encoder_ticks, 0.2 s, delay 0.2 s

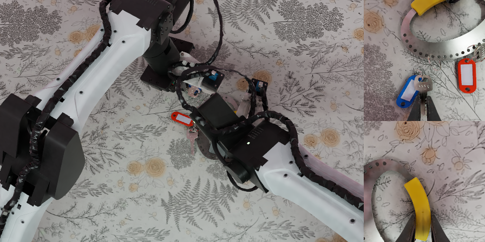R joints 41 104 59 -34 17 57, 289 -117 14, 32 -11 -94, -30 -95 1, 19. L joints -31 149 134 -75 24 89, 394 -8 21, -22 -36 -91, -87 49 2, 7. Camera 158 1 753, 21 -1 -98, -1 -100 1
2519,3226,2714,1659,2241,2699,19,1699,3745,3573,1195,2324,3058,7

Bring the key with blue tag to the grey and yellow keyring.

2519,3226,2714,1659,2241,2699,14,1693,3747,3573,1220,2329,3079,3
